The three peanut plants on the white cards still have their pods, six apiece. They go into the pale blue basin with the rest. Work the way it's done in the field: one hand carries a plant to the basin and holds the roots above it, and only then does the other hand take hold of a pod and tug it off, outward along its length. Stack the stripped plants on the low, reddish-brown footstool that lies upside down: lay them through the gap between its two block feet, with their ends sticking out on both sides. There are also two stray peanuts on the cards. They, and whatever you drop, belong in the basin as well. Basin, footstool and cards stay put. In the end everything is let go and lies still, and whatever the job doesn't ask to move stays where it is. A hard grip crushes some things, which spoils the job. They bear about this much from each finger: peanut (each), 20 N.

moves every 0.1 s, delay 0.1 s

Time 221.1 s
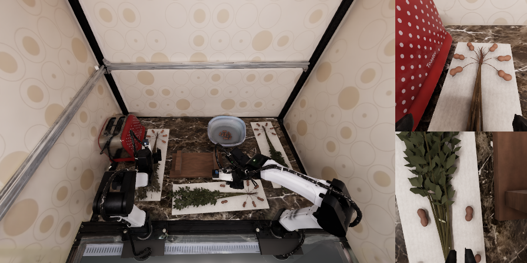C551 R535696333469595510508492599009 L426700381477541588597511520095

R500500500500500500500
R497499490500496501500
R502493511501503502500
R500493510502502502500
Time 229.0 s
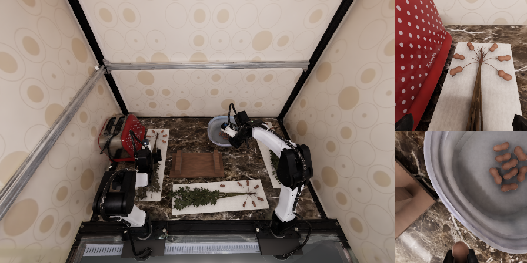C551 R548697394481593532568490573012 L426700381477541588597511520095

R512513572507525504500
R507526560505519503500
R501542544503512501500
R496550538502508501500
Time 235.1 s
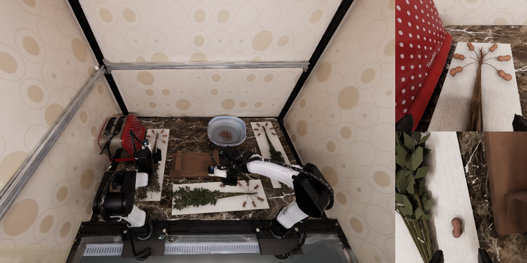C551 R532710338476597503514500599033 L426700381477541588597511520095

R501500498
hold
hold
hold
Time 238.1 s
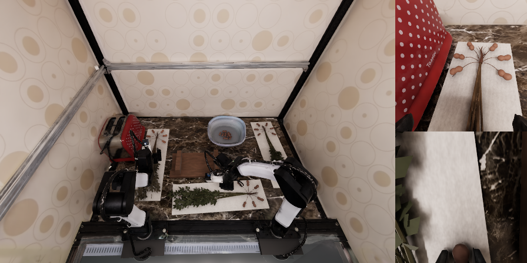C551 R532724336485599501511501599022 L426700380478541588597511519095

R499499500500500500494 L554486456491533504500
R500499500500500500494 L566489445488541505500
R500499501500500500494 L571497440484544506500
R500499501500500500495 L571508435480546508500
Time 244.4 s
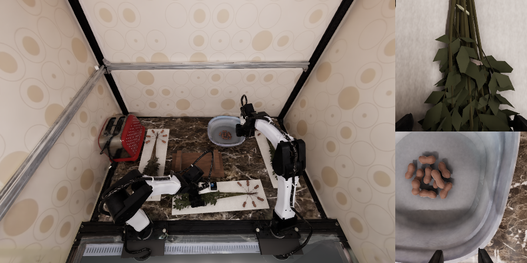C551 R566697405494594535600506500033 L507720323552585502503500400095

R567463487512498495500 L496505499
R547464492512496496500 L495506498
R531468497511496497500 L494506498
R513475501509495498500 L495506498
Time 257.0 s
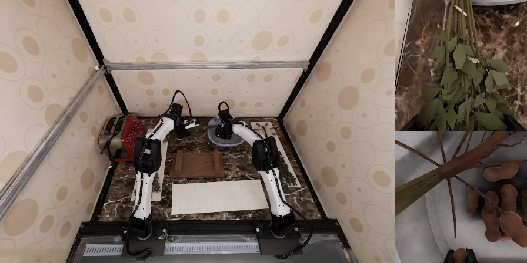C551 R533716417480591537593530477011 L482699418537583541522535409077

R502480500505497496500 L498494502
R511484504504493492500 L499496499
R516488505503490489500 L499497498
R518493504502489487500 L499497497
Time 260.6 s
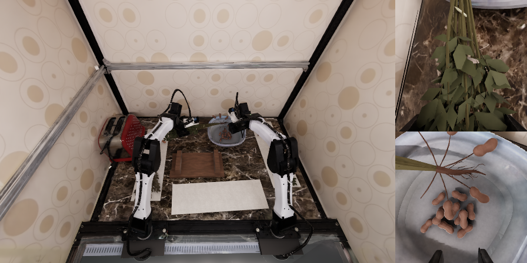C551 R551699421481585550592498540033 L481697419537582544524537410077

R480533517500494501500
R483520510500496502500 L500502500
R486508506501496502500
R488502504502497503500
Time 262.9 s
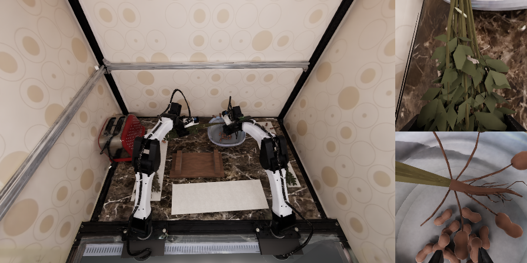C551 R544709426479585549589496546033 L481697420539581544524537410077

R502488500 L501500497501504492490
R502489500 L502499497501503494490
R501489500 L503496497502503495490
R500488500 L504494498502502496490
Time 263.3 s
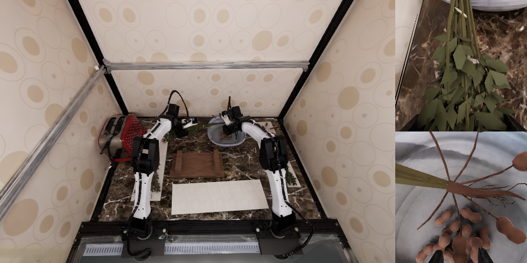C551 R545709426480585549589495545033 L481698420543579543524536410076

R500489500 L503495497502502497490
R499489500 L502494497501502497490
R499488501 L501493497
R500488501 L501491499
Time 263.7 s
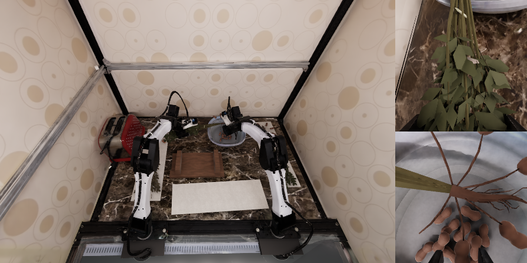C551 R545709425481585549589494545033 L481700419545578543524535410076

R499490502 L500491499
R500494502 L500491500
L500492500
L500494500
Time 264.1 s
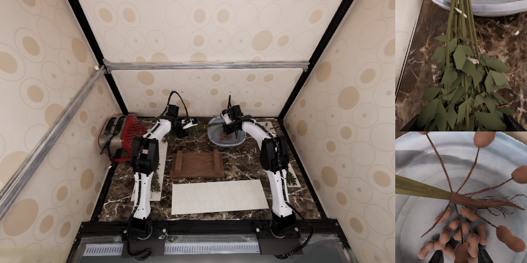C551 R545706425481584550589494544034 L481699419546578543524535410076

L500497500
hold
hold
hold
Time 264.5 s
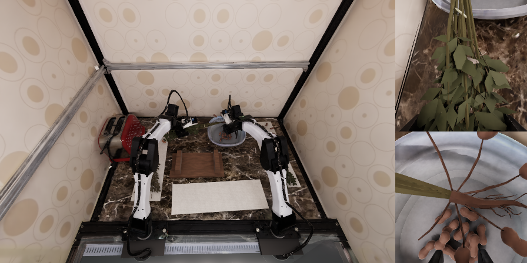C551 R545706426481584550589494544034 L482697419547577543524536410076

R500502500
R500503500
R500503500
R500503500
R500503500
R500503500
R500503500
R500502500
R500503500
R500502500
R501503500500500500495
R501504501500500500495
R501505501500500500494
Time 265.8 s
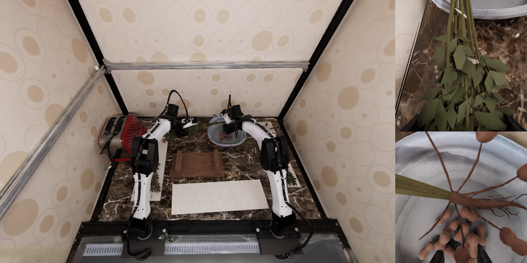C551 R545705426481584551589494544031 L482697419547577543524536410076

R501505501500500500494
R502505501500500500494
R502506501499500500494
R502506501499500500494
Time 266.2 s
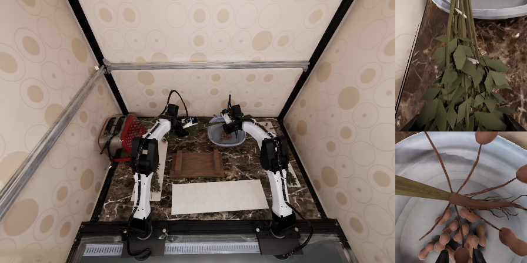C551 R545705426481584551589493544022 L482697419547577543524536410076

R502506501499500500494
R501506500499500500494
R501506500499500500494
R500506500499499500495
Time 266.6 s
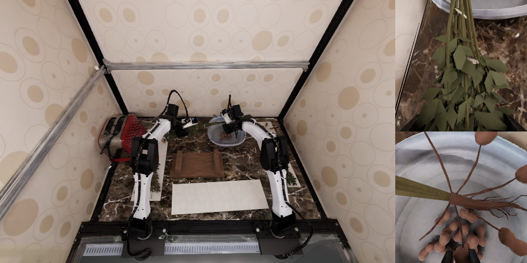C551 R545705426481584551589493544014 L482697419547577543524536410076

R500505500
R502507494
R505508489
R507509484
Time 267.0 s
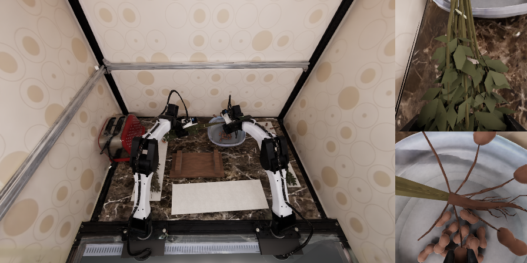C551 R544707426480584551589494545012 L481697419546578543523537410076

R510503480
R513493482 L501496505
R514488483 L500494508503498498490
R511487488 L499495507503498499490
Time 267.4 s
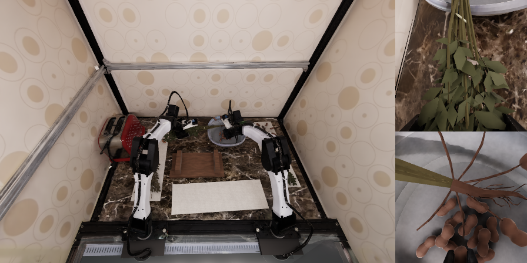C551 R546714421479585548589496545012 L482698418546578542522536409076

R507480495504500499500 L499498502
R504483504504502501500
R503489509502503502500 L499501498
R502495510501504502500 L499501498
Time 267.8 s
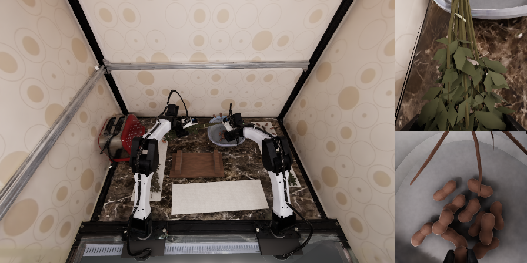C551 R547717418480587545589497545012 L482697419546576545524538410076

R503501511499505502500 L499501498
R503505506498504502500 L499501498
R503505501497503501500 L499501498
R503499499
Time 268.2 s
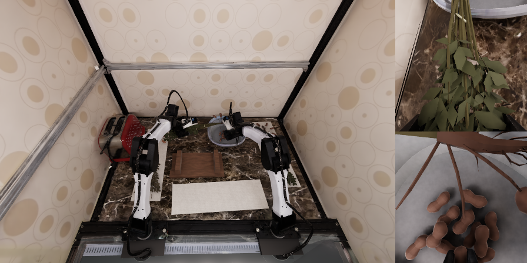C551 R547718421480586547590498543012 L481697419546577544524537410076

R502495500
R501494500
R502495500
R502497499
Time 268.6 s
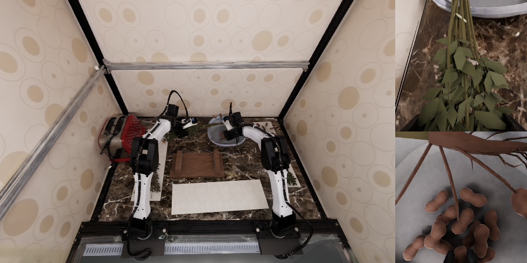C551 R547718421480587546591498542012 L481698419546577543524536410076

R501497499
R500497500
R499497500
R499497501
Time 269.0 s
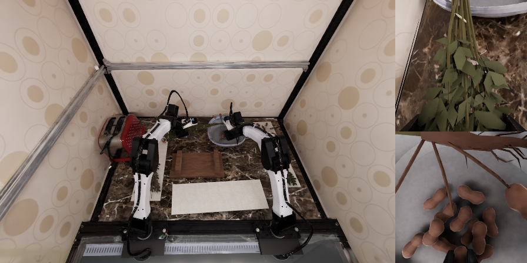C551 R548717421481587545591499541012 L481697419546577544524537410076

hold
hold
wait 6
R502488495502495498523
R504477489504490497523
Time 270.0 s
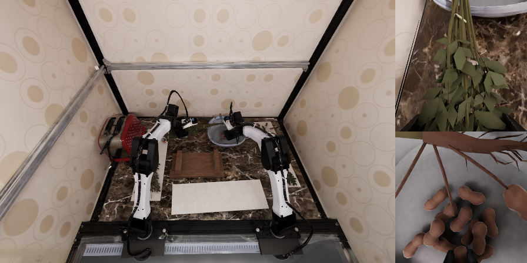C551 R548717421480587545591499541016 L481697419546577544524537410076

R507458481508476491513
R511440475512464487500
R515436488516455484500
R518443500517450482500
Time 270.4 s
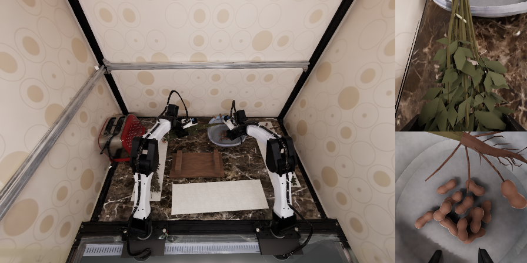C551 R550707417477585546580490559034 L481697419546577544524537410076

R521466516515449481500
R521481527513450480500
R510506524507461484500
R498531514500472488500
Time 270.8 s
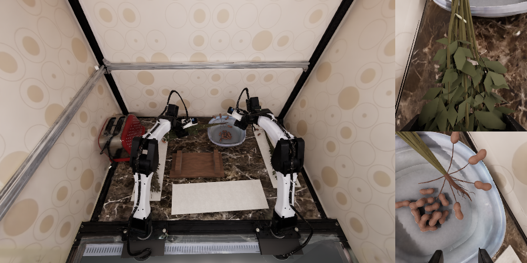C551 R558687427469579554546463581034 L481697419546577544524537410076

R486550503494482492500
R477551505494488496500
R476543507496492498500
R477534508497494499500
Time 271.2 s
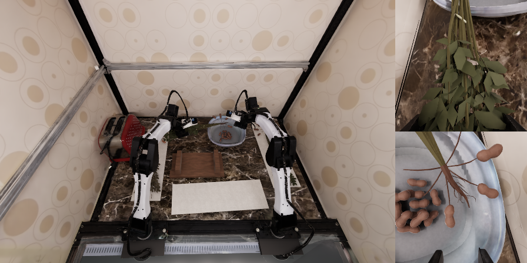C551 R557698432468582548529461587034 L481697419546577544524537410076

R484522504498496500500
R490513501499497500500
R494510497498498500500
R494509497
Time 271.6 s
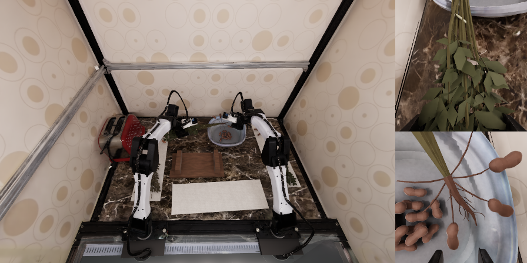C551 R554703434467582546527461588034 L481697419546577544524537410076

R494510497
R494509497
R494509497
R495509497
R496508498
R499505498
R500502499
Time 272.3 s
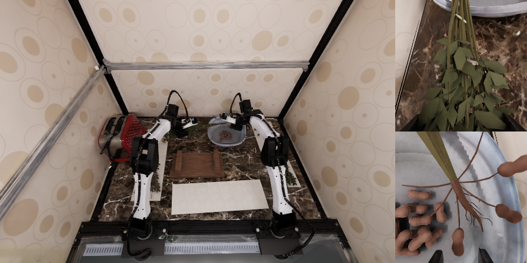C551 R552705434466583545526463589034 L481697419546577544524537410076

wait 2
R502500499 L501499500500500498490
R503500499 L501499500501501496490
R503500499 L501499500501502495490
R503500499 L501500499501503494490
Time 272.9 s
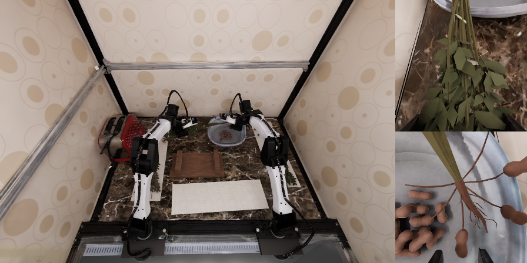C551 R552705434466583545526463589034 L481697419546577545524538410076

R503499499 L500502496500503493490
R503499500 L500504495499503493490
R503499500 L501504493499503494490
R503499500 L502501494499503496490
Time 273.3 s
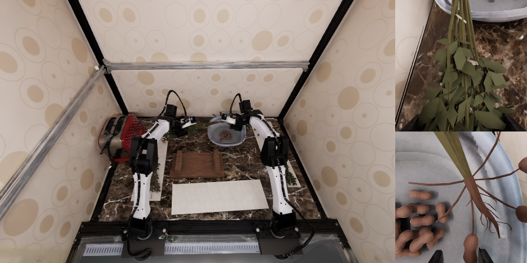C551 R552705434466583544526463589034 L481697420550574545524538411076

R503499500 L503501494499502497490
R502498500 L502500494499502497490
R501498500 L502501494499502497490
R500498500 L501500495
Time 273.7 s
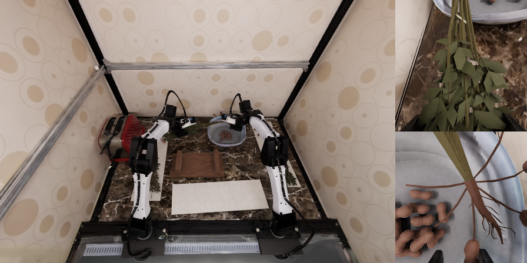C551 R552706434466583544525463589034 L481697420552573545524538411076

R500498500 L500499497
R500498500 L499498499
R500498500
R500498500
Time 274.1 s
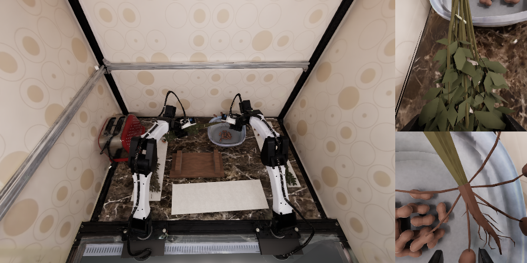C551 R552706434466583544525463589034 L482697419554572544524537410076

R500498500
R500498500 L500502500
R500498500
R500498500
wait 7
R500498500
hold
hold
hold
R501497501500501499495
R502496502500501499495
R503495503501501499494
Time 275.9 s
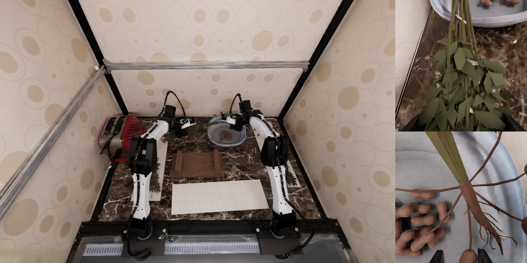C551 R552706433466583543525464590031 L482697419554572544524537410076

R503493505502501499494
R502496505501500499494
R502495505501500499494
R502497505501500499494
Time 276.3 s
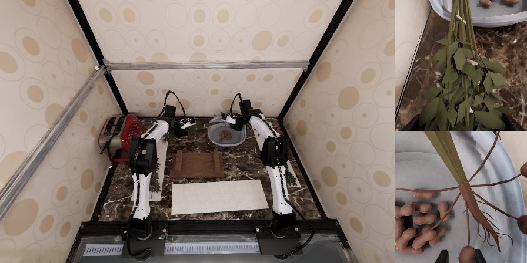C551 R552704433466583544525463589023 L482697419554572544523537410075

R502505503500501499494
R503509502499501499494
R503509502499501499494
R502509502499501499494
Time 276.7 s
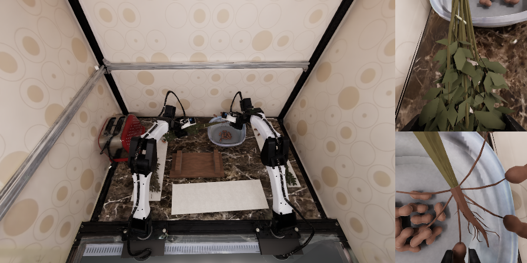C551 R552702434466583545525462589014 L482697419554572544523537410075

R502508503
R509509502
R516510500
R522510499
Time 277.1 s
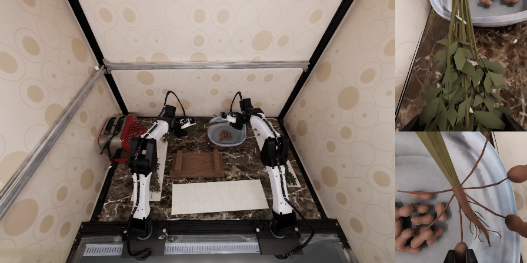C551 R552703434465583544525463589011 L481697419554572544523537410075

R528509497
R529501498
R525493499503501499500 L499499502
R510482501505499500500 L499499502
